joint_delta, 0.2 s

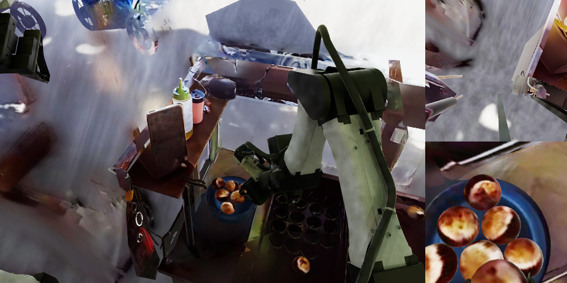R joints 8 143 52 35 -22 -29, 405 -107 -160, 46 45 -76, 69 -72 -1, 37. L joints 12 76 98 -85 6 12, 269 269 304, 47 0 -88, -2 -100 -1, 92. Camera -130 -11 542, 72 -1 -70, -4 -100 -3

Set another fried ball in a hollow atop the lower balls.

R521511535489452474499
